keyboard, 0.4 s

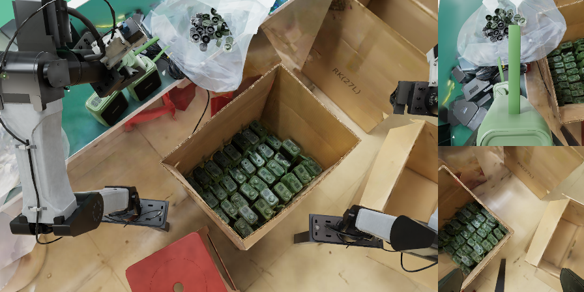R 443 607 329, 8 87 48, 99 -4 -10, 92. L -191 527 370, 38 73 57, 57 30 -77, 48. Camera 1487, 0 94 34, 100 0 0

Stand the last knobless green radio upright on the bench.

L> a44 f1 w17 i1 q5 j3 x18
